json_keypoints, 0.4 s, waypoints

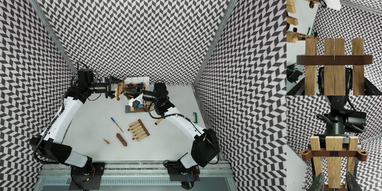R 305 39 412, 17 98 12, 31 -16 94, 30. L 351 74 400, 30 -91 -28, 33 -18 93, 71. Camera -113 -59 887, 63 1 -77, 0 -100 -1
{"right": {"points": [284.8, -78.2, 397.7, 296.9, 43.4, 388.5, 312.4, 35.2, 435.2]}, "left": {"points": [315.0, 183.7, 434.3, 365.4, 66.0, 442.3, 335.8, 82.6, 358.2]}}

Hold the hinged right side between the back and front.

{"right": {"points": [293.2, -63.1, 397.1, 308.2, 58.2, 387.7, 324.4, 49.4, 434.5]}, "left": {"points": [315.0, 183.7, 434.3, 358.7, 69.8, 423.4, 342.4, 78.8, 377.1]}}
